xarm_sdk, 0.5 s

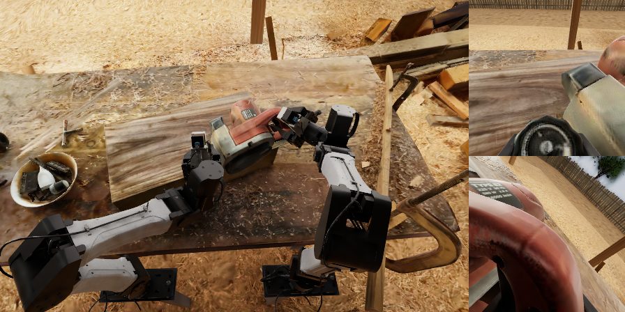R 416 -198 226, 72 66 -22, 66 -54 53, 58. L 322 37 211, 97 5 -23, 5 -100 -2, 50. Camera -101 -49 826, 54 -1 -84, -3 -100 -1
right.set_servo_cartesian([415.9, -198.2, 225.6, 112.5, -55.3, 114.0])
right.set_gripper_position(524)
left.set_servo_cartesian([322.2, 36.5, 210.6, -176.1, -76.9, -1.1])
left.set_gripper_position(449)

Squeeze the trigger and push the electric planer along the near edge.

right.set_servo_cartesian([417.5, -208.6, 226.8, 112.4, -55.4, 112.2])
right.set_gripper_position(480)
left.set_servo_cartesian([328.7, 23.3, 212.8, -172.2, -76.8, -7.2])
left.set_gripper_position(69)
